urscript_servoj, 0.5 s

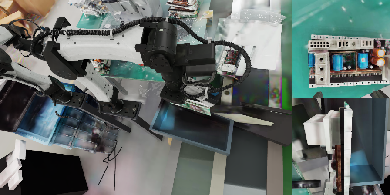R joints -83 98 88 -78 4 18, 26 -469 165, -7 -5 -100, -98 20 6, 7. L joints 45 79 52 -58 24 62, 218 273 104, 36 -23 -91, -34 -94 10, 52. Camera -169 -576 668, 31 39 -87, 26 -91 -32
servoj([-1.4473, 1.7032, 1.5361, -1.3646, 0.0719, 0.3179]) # right
rq_move(237) # right
servoj([0.7823, 1.3728, 0.9160, -1.0114, 0.4274, 1.0796]) # left
rq_move(114) # left

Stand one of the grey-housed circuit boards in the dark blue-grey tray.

servoj([-1.4512, 1.7170, 1.5294, -1.4263, 0.1075, 0.3317]) # right
rq_move(255) # right
servoj([0.7802, 1.3798, 0.9193, -0.9214, 0.3812, 1.0570]) # left
